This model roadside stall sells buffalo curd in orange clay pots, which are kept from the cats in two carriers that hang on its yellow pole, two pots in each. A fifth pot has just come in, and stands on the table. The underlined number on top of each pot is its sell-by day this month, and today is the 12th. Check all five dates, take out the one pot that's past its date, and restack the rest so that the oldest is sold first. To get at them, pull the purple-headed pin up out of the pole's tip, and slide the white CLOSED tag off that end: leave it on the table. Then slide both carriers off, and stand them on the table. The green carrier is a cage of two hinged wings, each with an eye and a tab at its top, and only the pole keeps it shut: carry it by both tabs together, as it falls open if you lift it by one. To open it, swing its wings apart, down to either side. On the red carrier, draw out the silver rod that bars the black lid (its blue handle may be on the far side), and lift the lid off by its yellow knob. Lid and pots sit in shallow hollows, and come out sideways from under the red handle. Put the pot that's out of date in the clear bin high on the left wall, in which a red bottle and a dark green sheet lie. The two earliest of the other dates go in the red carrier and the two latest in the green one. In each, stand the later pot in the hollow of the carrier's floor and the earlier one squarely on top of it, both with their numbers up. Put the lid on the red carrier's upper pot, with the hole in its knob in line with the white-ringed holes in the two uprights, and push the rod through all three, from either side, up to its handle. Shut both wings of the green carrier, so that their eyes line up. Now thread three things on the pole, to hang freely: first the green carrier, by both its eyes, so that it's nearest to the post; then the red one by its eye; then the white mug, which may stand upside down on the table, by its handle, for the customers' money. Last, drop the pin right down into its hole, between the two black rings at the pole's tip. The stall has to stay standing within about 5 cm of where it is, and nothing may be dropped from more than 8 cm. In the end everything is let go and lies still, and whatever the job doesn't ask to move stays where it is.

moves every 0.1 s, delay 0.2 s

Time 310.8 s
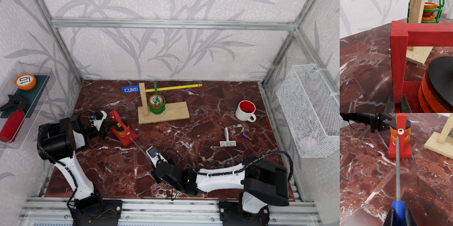C555 R479713330441552562572500569015 L429725387572525565567500426008

R502500501
R501498501
R500497501
R500498500
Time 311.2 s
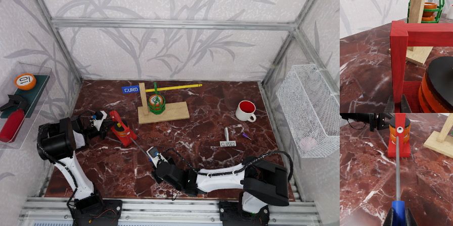C555 R480714330441552562573500569015 L429725387572525565567500426008

R500498500
R500498500
R498498502501501500490
R496497505
R495497507501502501490
R493497509
R490496509
R489496508501502501490
R490495506
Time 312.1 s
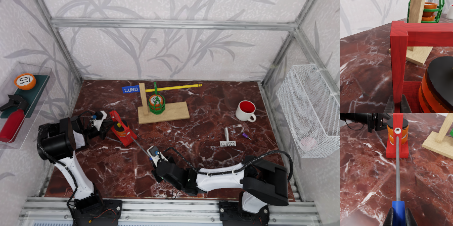C555 R480714332442552563573500568015 L429725387572525565567500426008

R492496504
R494497504
R494497504
R496497503
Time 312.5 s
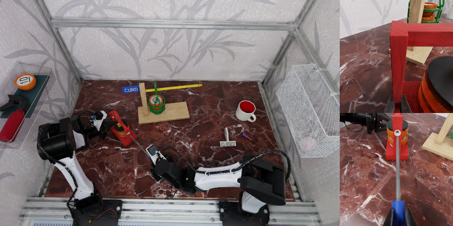C555 R479713333442552563574500568015 L429725387572525565567500426008

R498497503
R500499502
hold
hold
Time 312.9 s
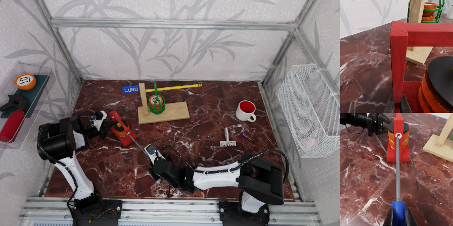C555 R478712333442551564574500567015 L429725387572525565567500426008

hold
hold
hold
R500501500
